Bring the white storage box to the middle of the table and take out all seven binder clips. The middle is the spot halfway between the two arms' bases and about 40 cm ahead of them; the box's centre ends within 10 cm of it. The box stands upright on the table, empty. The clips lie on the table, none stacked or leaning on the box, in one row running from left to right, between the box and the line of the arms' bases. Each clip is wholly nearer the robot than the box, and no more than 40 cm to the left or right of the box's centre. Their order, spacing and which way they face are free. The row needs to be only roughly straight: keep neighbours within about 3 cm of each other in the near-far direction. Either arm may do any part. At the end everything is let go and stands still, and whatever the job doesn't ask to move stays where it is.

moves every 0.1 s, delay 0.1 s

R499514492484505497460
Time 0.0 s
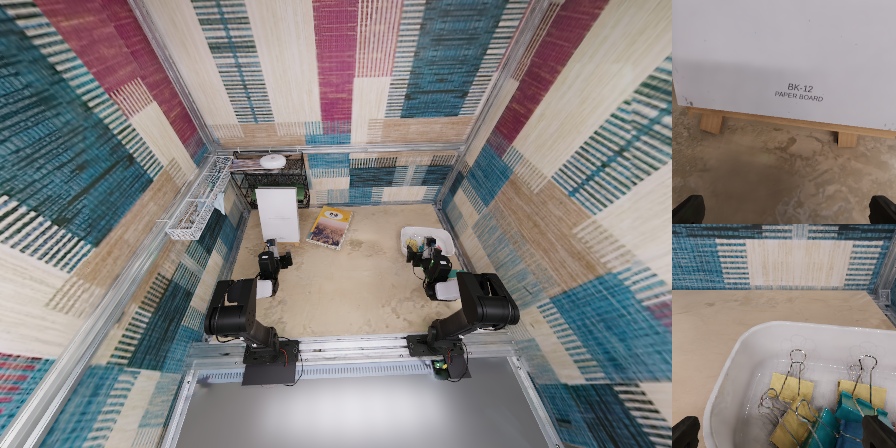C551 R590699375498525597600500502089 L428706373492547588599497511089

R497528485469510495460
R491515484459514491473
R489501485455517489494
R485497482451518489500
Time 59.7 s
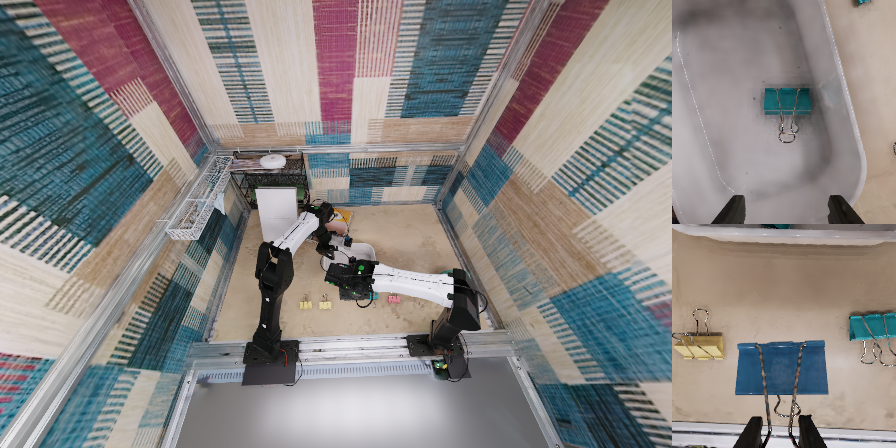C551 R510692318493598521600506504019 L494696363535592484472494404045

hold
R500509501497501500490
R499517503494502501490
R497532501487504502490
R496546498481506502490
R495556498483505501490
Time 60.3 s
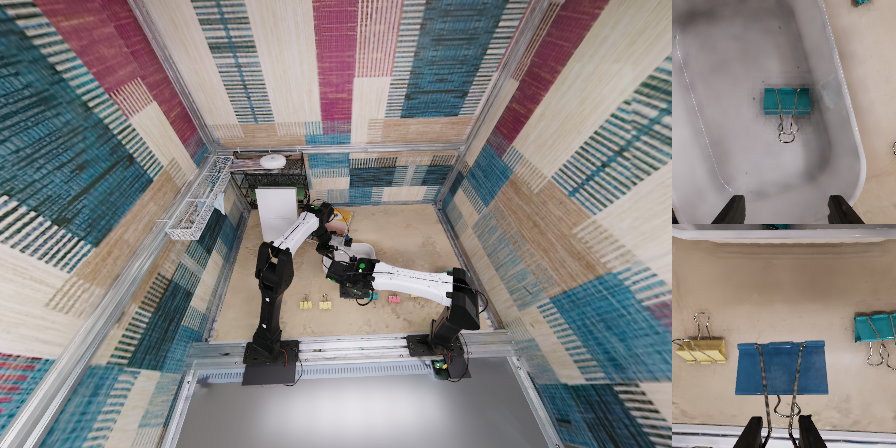C551 R510694319491598517600509500019 L494696363535592484472494404045

R494561498487503500490
R496553496491501499490
R498543495494500499490
R499533496496500499490
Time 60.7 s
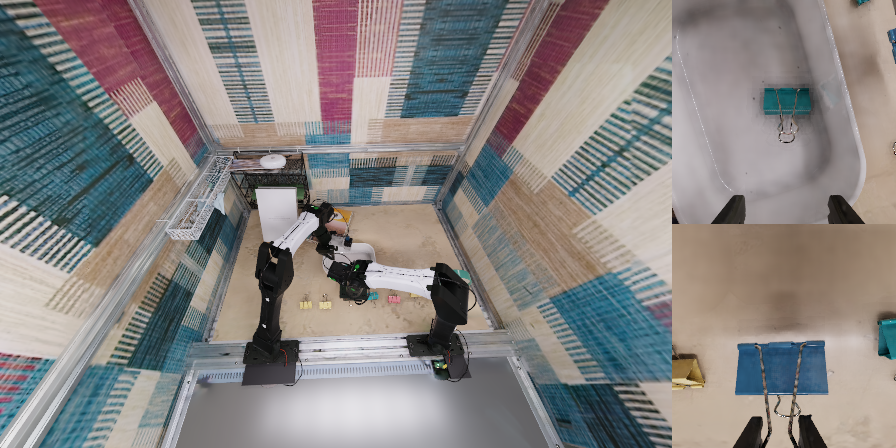C551 R510709319492599506600508495019 L494696363535592484472494404045

R501529496496500499490
R502523496496500498490
R502519496496500498490
R503516496496500497515
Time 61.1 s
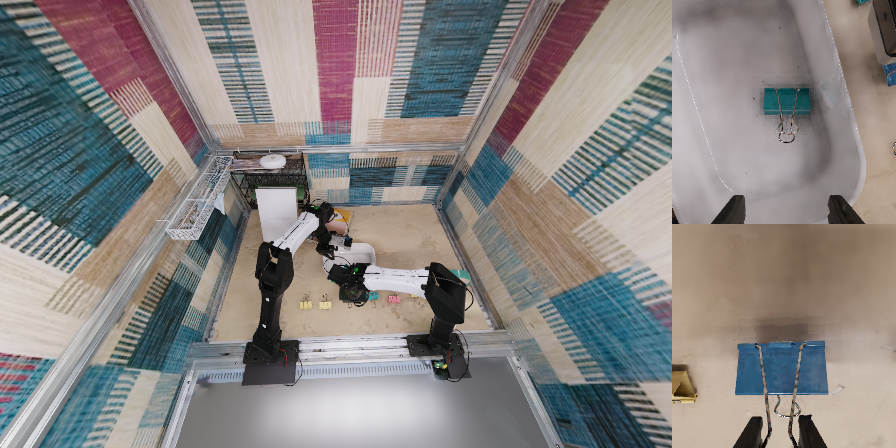C551 R509713319491599506599510495019 L494696363535592484472494404045

R504515495496500497515
R505515495496500497512
R505515495496500496500
R505514495496500496500
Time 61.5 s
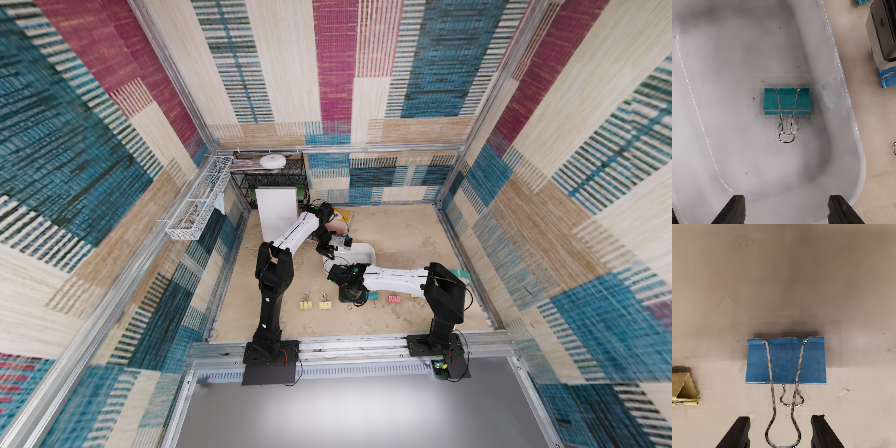C551 R509714319490599506599510495033 L494696363535592484472494404045

R504509497497500498500
R503503498
hold
R503487498499499499500
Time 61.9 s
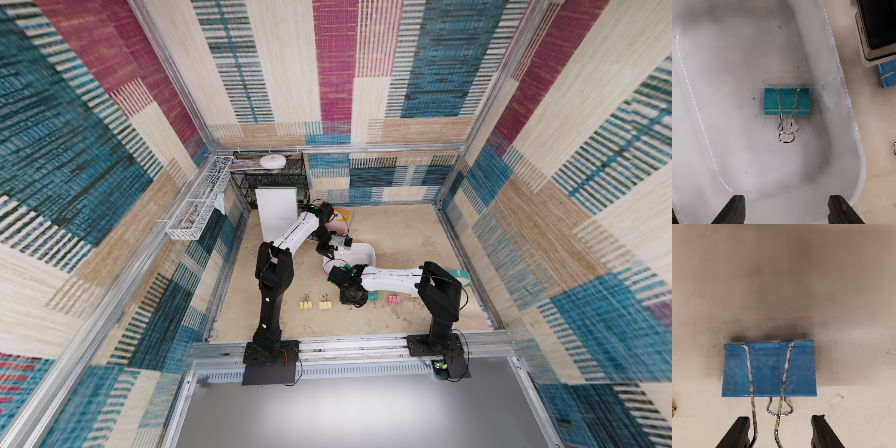C551 R510717318493600502600507494033 L494696363535592484472494404045

R507475496499499497500
R515453496500499495540
R519434498502499496540
R533436506506496500536 L505507501501500498500
